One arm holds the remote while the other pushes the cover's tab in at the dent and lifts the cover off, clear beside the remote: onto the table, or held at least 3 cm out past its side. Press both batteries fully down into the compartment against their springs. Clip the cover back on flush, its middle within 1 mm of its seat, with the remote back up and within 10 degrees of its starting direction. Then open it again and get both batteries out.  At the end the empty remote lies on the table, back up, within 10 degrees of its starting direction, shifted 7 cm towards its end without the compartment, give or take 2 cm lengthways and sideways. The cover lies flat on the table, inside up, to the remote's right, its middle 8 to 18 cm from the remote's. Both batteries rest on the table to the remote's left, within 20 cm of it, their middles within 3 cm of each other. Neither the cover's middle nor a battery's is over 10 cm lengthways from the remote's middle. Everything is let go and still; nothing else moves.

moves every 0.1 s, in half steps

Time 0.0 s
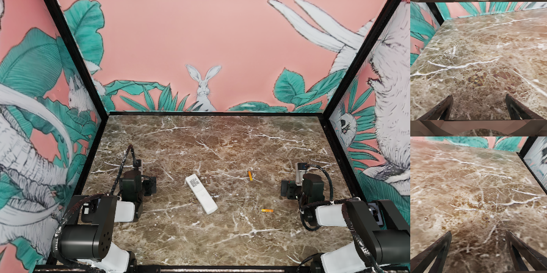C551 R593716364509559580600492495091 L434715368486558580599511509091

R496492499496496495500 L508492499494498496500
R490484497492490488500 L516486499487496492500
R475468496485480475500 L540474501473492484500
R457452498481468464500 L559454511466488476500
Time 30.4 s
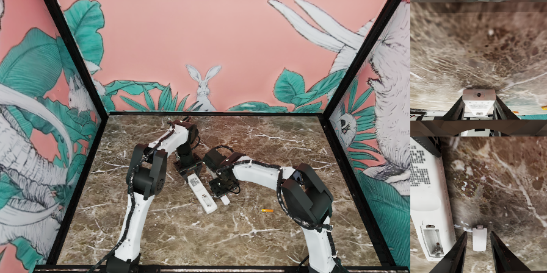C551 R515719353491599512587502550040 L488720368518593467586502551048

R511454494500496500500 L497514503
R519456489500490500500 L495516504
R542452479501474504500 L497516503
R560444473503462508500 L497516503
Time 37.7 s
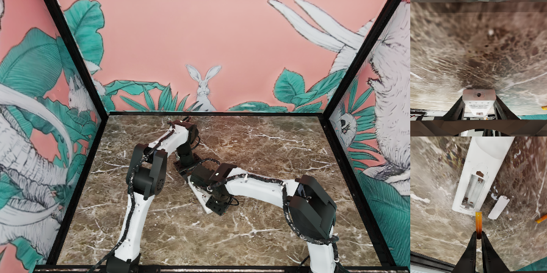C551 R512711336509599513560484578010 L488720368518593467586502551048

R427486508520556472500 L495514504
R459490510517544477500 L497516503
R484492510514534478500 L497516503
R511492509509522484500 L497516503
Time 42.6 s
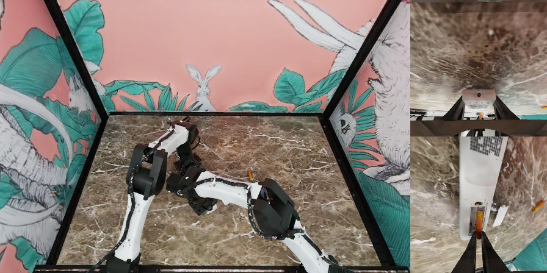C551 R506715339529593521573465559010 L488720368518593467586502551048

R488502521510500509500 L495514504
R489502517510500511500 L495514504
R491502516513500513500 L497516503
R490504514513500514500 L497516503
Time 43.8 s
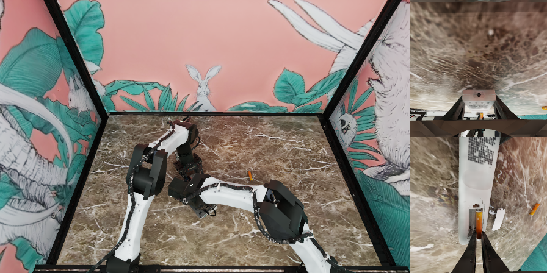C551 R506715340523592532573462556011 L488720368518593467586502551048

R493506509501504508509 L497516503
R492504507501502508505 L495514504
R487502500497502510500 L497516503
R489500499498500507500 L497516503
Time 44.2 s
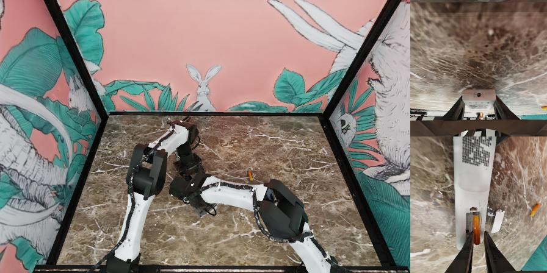C551 R506716341523592533575462555019 L488720368518593467586502551048

R489500499498500507500 L497514503
R489500499498500507500 L497514503
R489494498498500507500 L497514503
R488488496 L497514503
R487480494 L497514503
R484472491 L497516503
R485472493 L495516504
R485472493 L495514504
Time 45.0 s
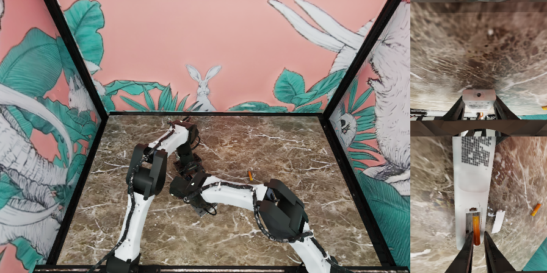C551 R506716341523592532575462554019 L488720368518593467586501551048

R485472493 L497516503
R487472492 L497516503
R487472492 L497514503
R489476493 L497516503
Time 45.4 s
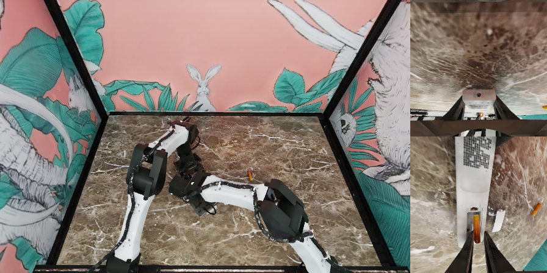C551 R504715341521593531576465555019 L488720368518593467586501550048

R492480494 L497516503
R504484501 L497516503
R510490505 L497516503
R511492507 L497516503
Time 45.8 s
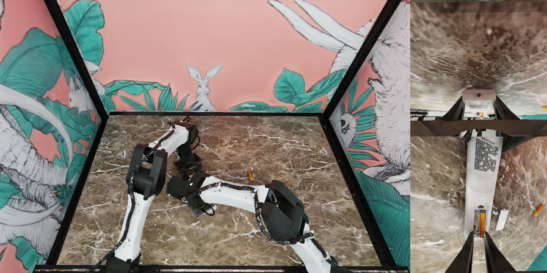C551 R502714339518593531576467555019 L488720368518593467586501550048

R511494507 L497514503
R511496507 L497514503
R509498507 L497516503
R509498507 L497516503
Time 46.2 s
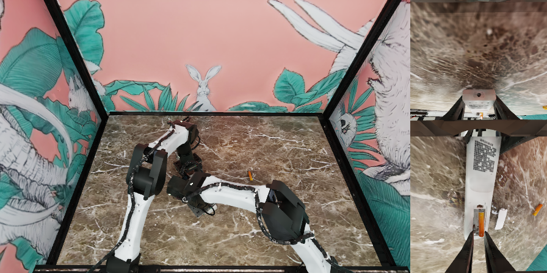C551 R503713339518593531576467555019 L488720368518593467586501550048

R509500507 L497516503
R506500506 L497516503
R503500503 L497516503
L497514503
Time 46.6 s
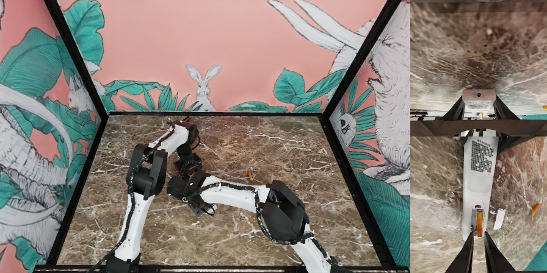C551 R503713340519593532576465555019 L488720368518593467586501550048

L497516503
L497514503
L497514503
R499500498499500504500 L497516503
R499498496499500511500 L497514503
R499492492500502525495 L497516503
R496488489499504539495 L497514503
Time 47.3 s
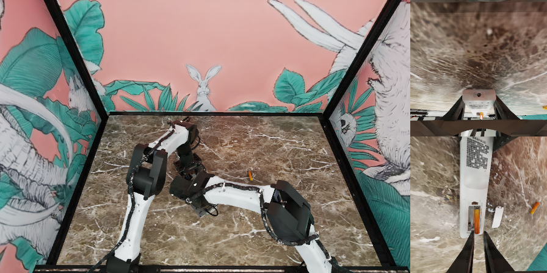C551 R506712339516593533577467554015 L488720368518593467586501550048

R490488491498504549492 L497514503
R477490495498504556493 L497516503
R473502501497502547500 L497516503
R470510504497500539500 L497516503
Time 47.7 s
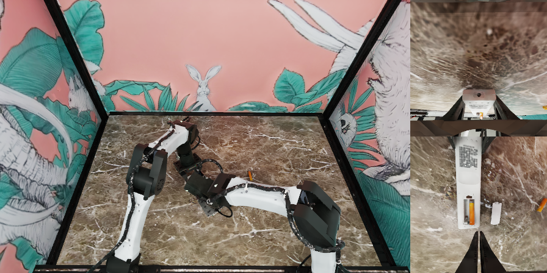C551 R508709338499594533584483551004 L488720368518593467586501550048

R468516505496498527500 L497514503
R473518503496496518500 L497514503
R475512500496496514500 L497516503
R478510499497496510500 L497516503
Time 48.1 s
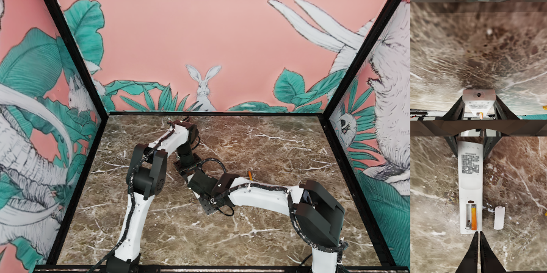C551 R507710340493594533586489550004 L488720368518593467586501550048

R482510496496496508500 L497514503
R484510495496496508500 L497514503
R486510496496496508500 L497516503
R488510496498498505500 L497516503
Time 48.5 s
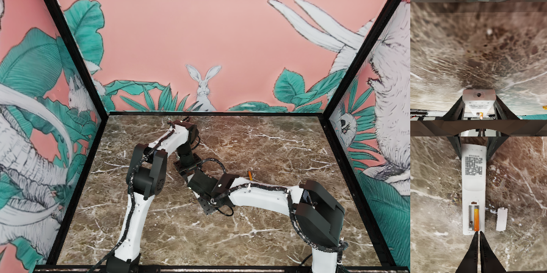C551 R505710339490594533585491551004 L488720368518593467586501550048

R492508496 L497514503
R495506498 L497514503
R498506501 L497516503
R502506499 L497514503
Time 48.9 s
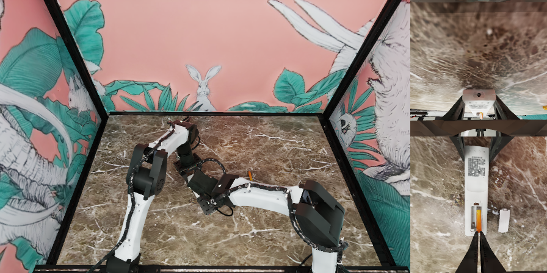C551 R504710339488594532585493552004 L488720368518593467586501550048

R502506499 L497516503
R502506499 L497516503
R502506499 L497516503
R504506501 L497516503
R504506501 L497514503
R502506499 L497516503
R502506499 L497516503
R501508502498502501500 L497514503
R500510506497502503500 L497516503
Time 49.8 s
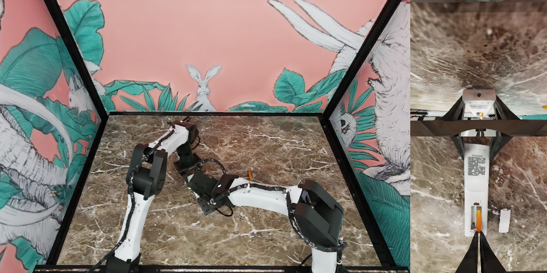C551 R505711339489594532585493552004 L488720368518593467586501550048

R498512507 L497514503
R496512506 L497516503
R492512503 L497516503
R492510501 L497516503
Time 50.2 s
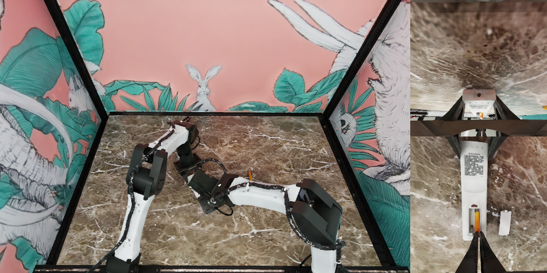C551 R505713340489594531586493551004 L488720368518593467586501550048

R494510502 L497516503
R494510502 L497514503
R494512502 L497514503
R494512502 L497516503
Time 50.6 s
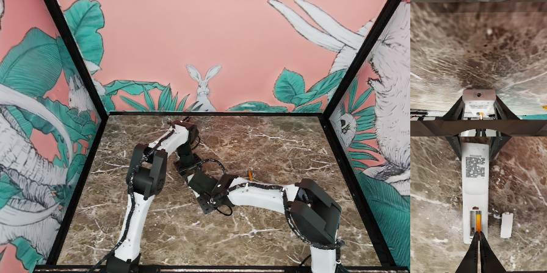C551 R504713341488594532586494550004 L488720368518593467586501550048

R495512504 L497514503
R495514504 L497514503
R493514504 L497516503
R493514504 L497516503
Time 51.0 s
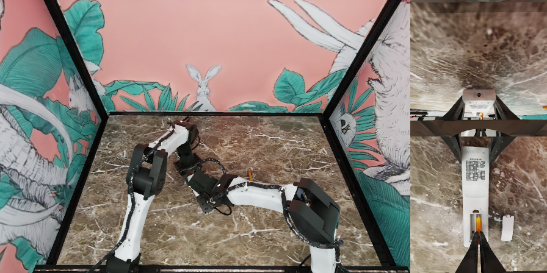C551 R503714342487594533586495550004 L488720368518593467586501550048

R496516501 L497516503
R497516499 L497514503
R501516496 L497514503
R502518493 L497514503
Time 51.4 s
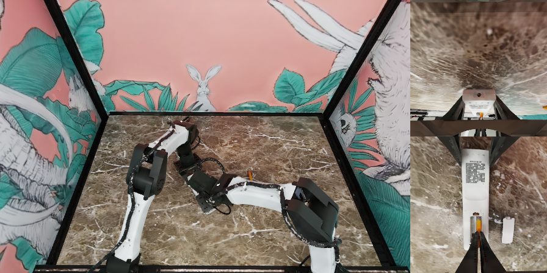C551 R503714343486593533586495550004 L488720368518593467586501550048

R502518493 L497514503
R502518493 L497514503
R502518493 L497514503
R502518495 L497516503
R502518495 L497516503
R502516495 L497514503
R502516493 L497516503
R502516493 L497514503
R502516493 L497516503
R504516494 L497514503
R504516494 L497514503
R504516494 L497514503
R502516493 L497516503
R502510495 L497514503
R503504497 L497514503
R503498497 L497516503
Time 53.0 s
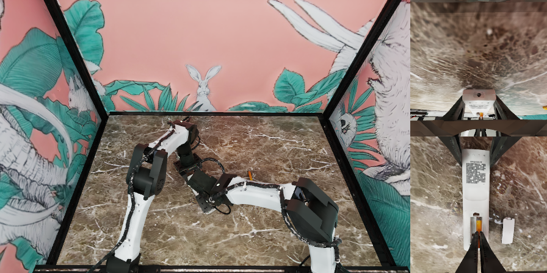C551 R503714343486593533586495551004 L488720368518593467586501550048

R502490495 L497514503
R503484490 L497514503
R506478487 L497514503
R507476485503500501500 L497516503
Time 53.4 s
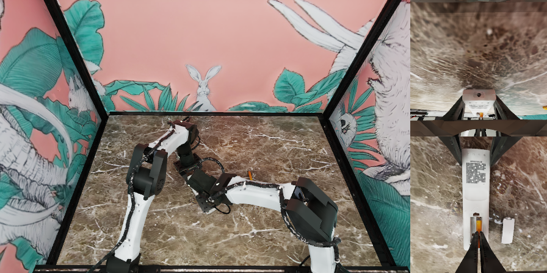C551 R503714343487594532586495551004 L488720368518593467586501550048

R509476484508500504500 L497514503
R510474473521500512500 L497514503
R511470464532498519500 L497514503
R513472459537498521500 L497514503
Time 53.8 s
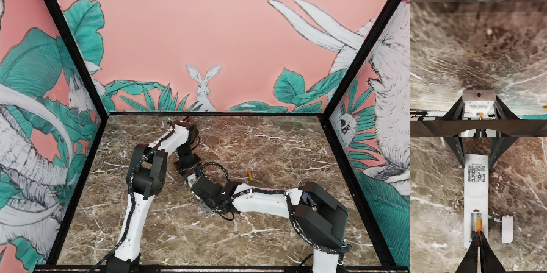C551 R504713341480588543586494551004 L488720368518593467586501550048

R508474463538498525500 L497516503
R507484478530502519500 L497514503
R507490489522502516500 L497516503
R507492496511502509500 L497514503
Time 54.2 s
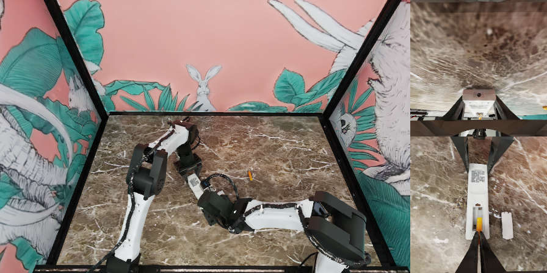C551 R505712338472578556586494551004 L488720368518593467586501550048

R509496497506502504500 L497514503
R509496495 L497514503
R509496495 L497514503
R511496494 L497514503
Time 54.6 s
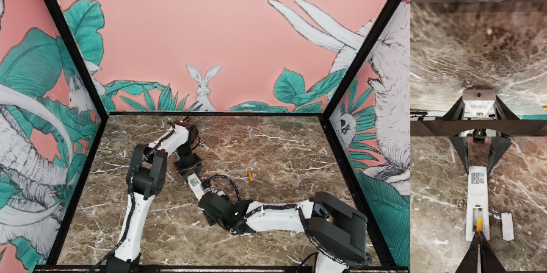C551 R505712338471577557586495551004 L488720368518593467586501550048

R511496494 L497516503
R511496494 L497514503
R511496494 L497514503
R509496495 L497514503
R509496495 L497514503
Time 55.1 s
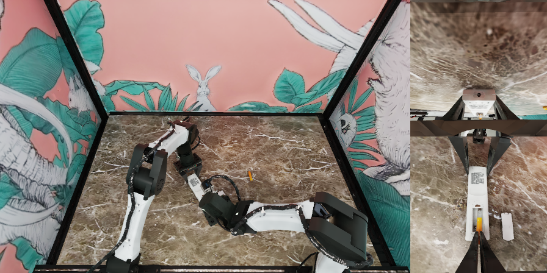C551 R505712338471577557586495551004 L488720368518593467586501550048

R509496495 L497516503
R507496496 L497516503
R505498496 L497514503
L497514503
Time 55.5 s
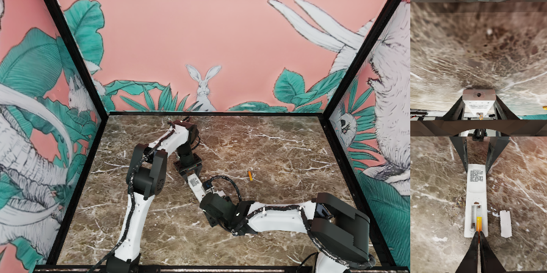C551 R506712337472577557586494551004 L488720368518593467586501550048

L497514503
L497514503
R498496501 L497514503
R498496501 L497516503
R498496501 L497514503
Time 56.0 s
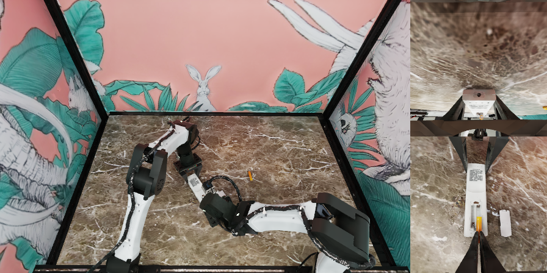C551 R506712337472577557586494550004 L488720368518593467586501550048

R497496503 L497516503
R497498503 L497516503
R497496503 L497516503
R499500503501500504511 L497514503
R501502502501500504511 L497514503
